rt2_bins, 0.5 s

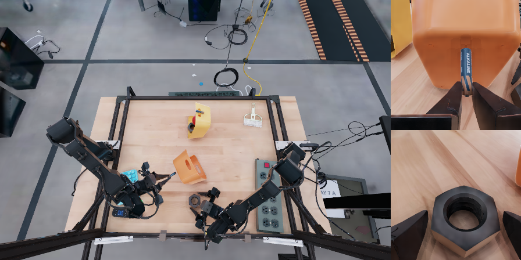R -221 7 21, 40 75 -53, 89 -47 0, 72. L -129 132 136, 41 -79 -45, -89 -46 1, 9. Camera -254 1 924, 41 1 -91, 1 -100 -1

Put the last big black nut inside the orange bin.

0 130 133 125 128 128 128 39 128 128 128 128 128 128 255
